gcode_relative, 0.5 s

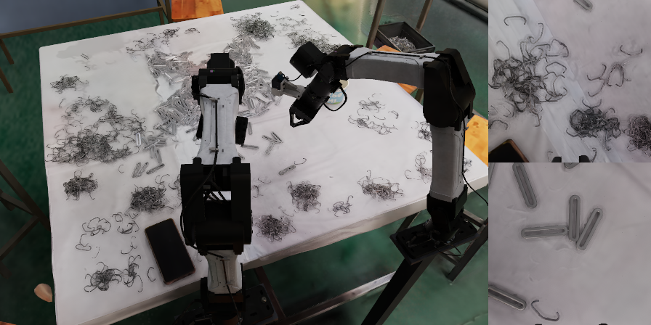R 409 -80 130, 31 20 -93, 61 -79 3, 35. L 303 172 219, 31 -10 -94, -50 -87 -7, 12. Camera -293 356 847, 62 -25 -74, -36 -93 0

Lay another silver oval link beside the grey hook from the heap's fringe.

T1 G91 G1 X19.5 Y40.1 Z-31.6 A-0.6 B1.5 C6.4 S33.5
T2 G91 G1 X-9.4 Y44.2 Z28.5 A-2.2 B-1.6 C7.4 S13.3
